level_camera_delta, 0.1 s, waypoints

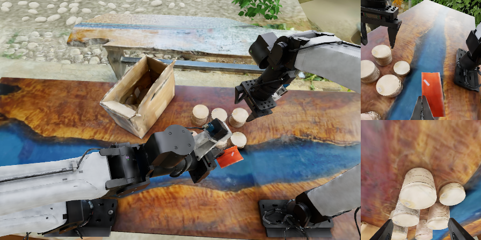R 212 490 288, -19 98 -6, 36 1 -93, 71. L 102 430 126, 85 46 24, 36 -18 -92, 1. Camera 580, 1 89 46, 100 -1 0

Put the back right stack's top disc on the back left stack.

R506517503498500497501 L500498500500500500499
